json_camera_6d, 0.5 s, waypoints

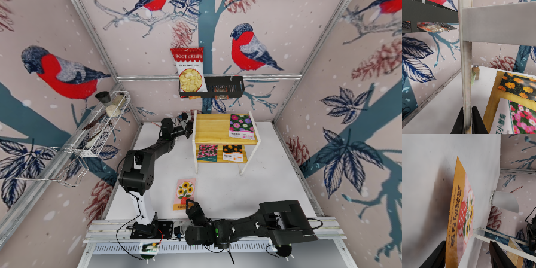R -59 359 655, -52 -27 81, -27 -85 -46, 46. L -20 -53 769, 91 -32 26, 41 69 -59, 8. Camera 796, 0 -65 -76
{"right": {"position": [-0.059, 0.359, 0.655], "rotation": [-0.810, 0.456, -0.368, -0.268, -0.846, -0.460], "gripper": 0.046}, "left": {"position": [-0.020, -0.053, 0.769], "rotation": [-0.006, -0.648, -0.761, 0.410, 0.693, -0.593], "gripper": 0.008}}

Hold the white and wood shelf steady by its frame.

{"right": {"position": [-0.044, 0.360, 0.641], "rotation": [-0.821, 0.449, -0.353, -0.399, -0.893, -0.206], "gripper": 0.066}, "left": {"position": [-0.020, -0.053, 0.769], "rotation": [-0.003, -0.656, -0.754, 0.405, 0.689, -0.601], "gripper": 0.003}}
